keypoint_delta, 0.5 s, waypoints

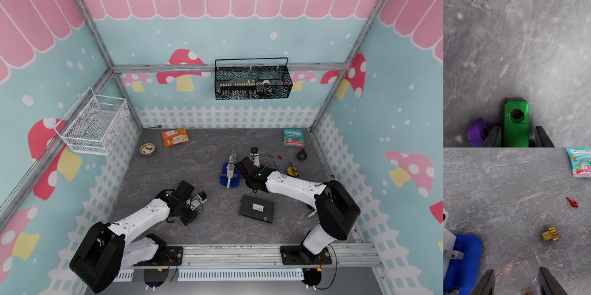R 158 752 486, 19 62 76, 98 -12 -14, 42. L -135 857 286, 26 96 13, 64 -7 -76, 32. Camera 876, 0 78 63, 100 0 0

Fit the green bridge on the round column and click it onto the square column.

R500500500496501500504500499 L500501501486501520517498481
